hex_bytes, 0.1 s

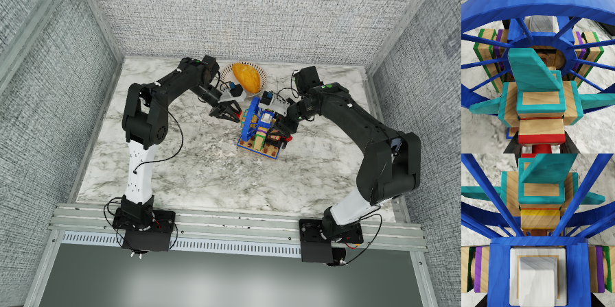R 146 711 480, -52 83 18, 34 1 94, 66. L 28 725 522, 78 53 -33, -36 -5 -93, 31. Camera 865, 0 89 46, 100 0 0

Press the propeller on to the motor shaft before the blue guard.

8008008008008008004C080A8017FA800800800FFF
